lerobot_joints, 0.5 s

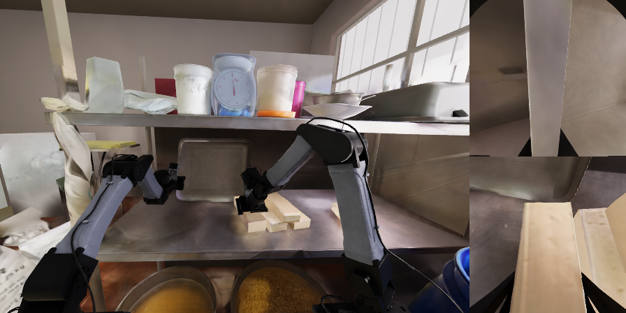R joints 32 107 57 3 15 15, 409 -99 54, 68 13 -72, 19 -98 0, 76. L joints -1 145 88 62 18 -2, 653 250 120, 94 -33 6, -33 -94 0, 5. Camera -249 -4 424, 98 -5 -19, -5 -100 2
{"right_j1.pos": 32.4, "right_j2.pos": 106.7, "right_j3.pos": 56.7, "right_j4.pos": 3.2, "right_j5.pos": 15.1, "right_j6.pos": 15.3, "right_grip.pos": 82, "left_j1.pos": -0.7, "left_j2.pos": 145.3, "left_j3.pos": 88.4, "left_j4.pos": 61.7, "left_j5.pos": 18.0, "left_j6.pos": -2.0, "left_grip.pos": 6}

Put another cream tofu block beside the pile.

{"right_j1.pos": 32.4, "right_j2.pos": 110.5, "right_j3.pos": 54.8, "right_j4.pos": 7.6, "right_j5.pos": 15.0, "right_j6.pos": 15.4, "right_grip.pos": 97, "left_j1.pos": -0.7, "left_j2.pos": 145.2, "left_j3.pos": 88.3, "left_j4.pos": 63.7, "left_j5.pos": 18.0, "left_j6.pos": -2.0, "left_grip.pos": 0}
